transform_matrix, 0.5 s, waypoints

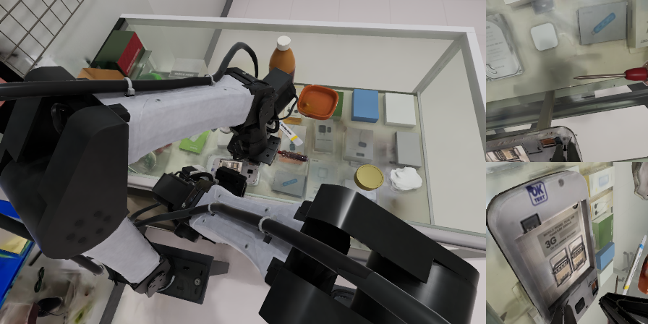R 238 100 21, 70 -11 -71, 69 -18 70, 0. L 288 70 31, 2 -1 -100, -20 -98 1, 2. Camera 59 -1 548, 38 18 -91, 21 -97 -10
right matrix: 0.203 0.687 0.698 0.238 0.978 -0.178 -0.110 0.100 0.049 0.705 -0.708 0.021; gripper: 0.000
left matrix: 0.979 -0.204 0.019 0.288 -0.204 -0.979 -0.009 0.070 0.020 0.005 -1.000 0.031; gripper: 0.002

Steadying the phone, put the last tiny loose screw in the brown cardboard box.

right matrix: 0.196 0.710 0.676 0.234 0.980 -0.172 -0.104 0.100 0.042 0.683 -0.729 0.017
left matrix: 0.972 -0.207 0.115 0.288 -0.200 -0.977 -0.067 0.075 0.126 0.043 -0.991 0.085; gripper: 0.000
